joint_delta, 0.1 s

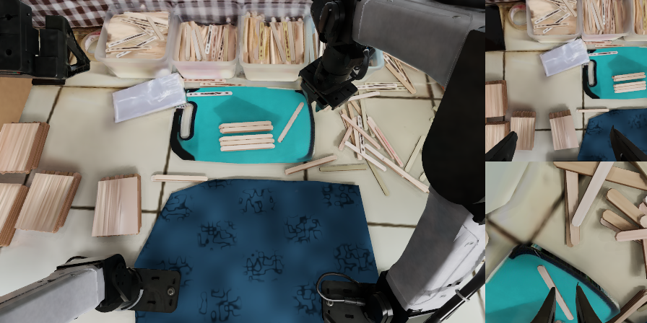R joints 14 119 90 -58 0 63, 396 -129 51, 6 2 -100, -75 -66 -6, 18. L joints 12 77 94 -82 6 11, 276 271 299, 45 0 -89, -1 -100 0, 92. Camera 53 2 555, 36 4 -93, 6 -100 -2

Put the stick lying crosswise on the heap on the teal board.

R458517542484510555501
